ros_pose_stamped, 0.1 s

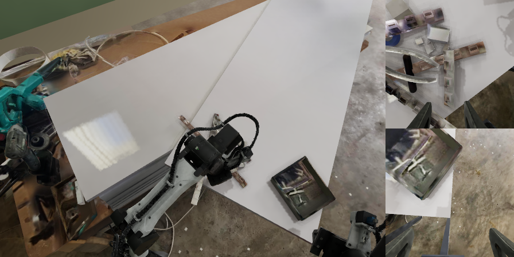R 281 -277 320, 48 1 -87, -1 -100 -2, 94. L 348 73 290, 26 -19 -95, -70 -71 -5, 40. Camera 97 52 970, 46 21 -86, 42 -91 0
right_pose: {position: {x: 0.2810, y: -0.2771, z: 0.3201}, orientation: {x: -0.968, y: 0.006, z: -0.250, w: 0.008}}
right_gripper: {position: 0.0940}
left_pose: {position: {x: 0.3482, y: 0.0728, z: 0.2904}, orientation: {x: 0.911, y: -0.379, z: 0.158, w: 0.041}}
left_gripper: {position: 0.0399}

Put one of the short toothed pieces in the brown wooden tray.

right_pose: {position: {x: 0.2810, y: -0.2771, z: 0.3202}, orientation: {x: -0.968, y: 0.006, z: -0.250, w: 0.008}}
left_pose: {position: {x: 0.3434, y: 0.0750, z: 0.2623}, orientation: {x: 0.920, y: -0.377, z: 0.102, w: 0.034}}
left_gripper: {position: 0.0404}
